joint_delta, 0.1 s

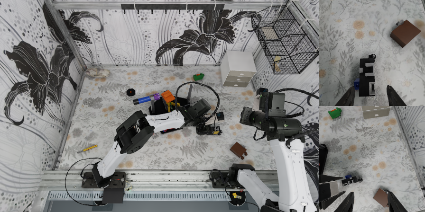R joints -3 52 64 -66 6 9, 220 -334 253, 59 -14 -80, -24 -97 -1, 50. L joints -59 128 95 -16 23 19, 239 -217 79, 0 -70 -71, -100 -3 3, 44. Camera -125 39 903, 52 1 -86, 0 -100 -1

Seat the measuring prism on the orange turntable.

R501496493495503498501 L494520506522472488501
